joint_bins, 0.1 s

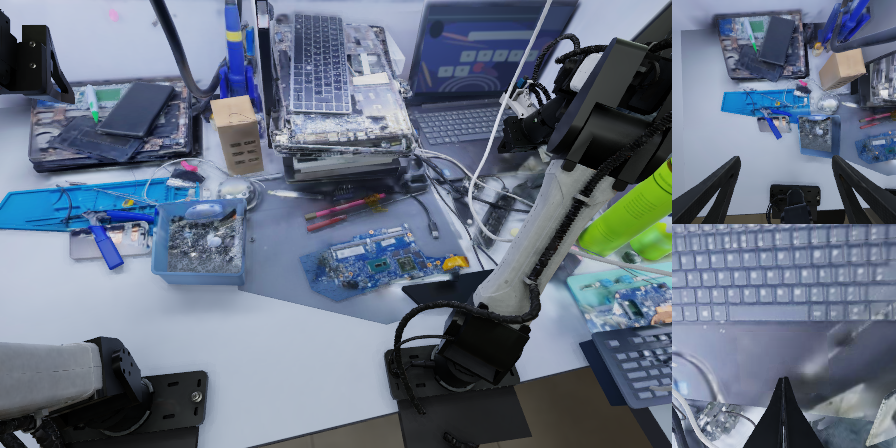R joints -36 131 106 -49 -17 -39, 437 -486 43, 38 10 -92, 10 -99 -6, 0. L joints 14 76 98 -85 5 10, 268 280 311, 46 1 -89, 3 -100 0, 94. Camera -84 -6 551, 55 -12 -82, -12 -99 7

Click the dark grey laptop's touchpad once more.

128 129 126 131 128 128 0 128 128 128 128 128 128 255
